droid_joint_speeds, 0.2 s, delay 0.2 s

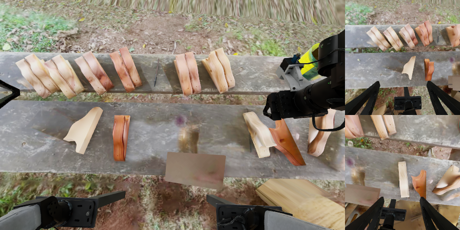R joints -10 90 85 -77 -3 -17, 303 -343 183, 16 3 -99, 12 -99 -1, 72. L joints 13 76 98 -84 7 11, 274 340 309, 49 -1 -87, -1 -100 1, 95. Camera 114 -57 630, 35 2 -94, 4 -100 -1

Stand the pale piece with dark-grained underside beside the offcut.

[0.03, 0.13, -0.01, 0.05, 0.03, -0.04, 0.32, 0.00, 0.00, 0.00, 0.00, 0.00, 0.00, 0.00]
